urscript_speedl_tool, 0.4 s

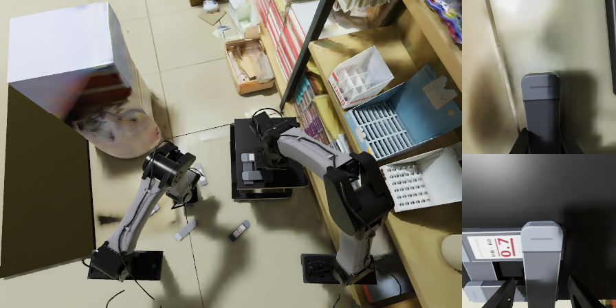R 129 829 246, 1 100 -2, 100 -1 4, 56. L -190 1143 194, -2 99 13, 99 1 11, 31. Camera 1158, 0 94 33, 100 0 0

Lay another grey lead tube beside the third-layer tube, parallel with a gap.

speedl(in_tool([-0.032, 0.027, -0.071, -0.01, -0.02, -0.02]), a=5) # right
rq_move(100) # right
speedl(in_tool([0.035, -0.001, -0.122, 0.00, -0.15, 0.02]), a=5) # left
rq_move(255) # left
